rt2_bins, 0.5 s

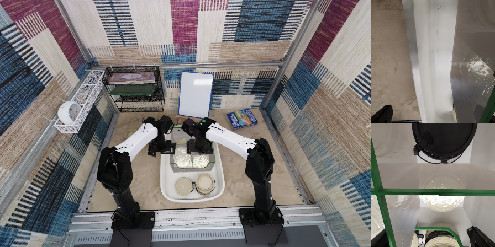R 289 -21 134, 8 3 -100, -2 -100 -3, 80. L 285 165 130, -5 -4 -100, -1 -100 4, 92. Camera -138 43 891, 64 0 -77, -3 -100 -2

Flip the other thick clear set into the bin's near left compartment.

0 128 129 128 129 127 129 33 128 127 128 128 128 127 0
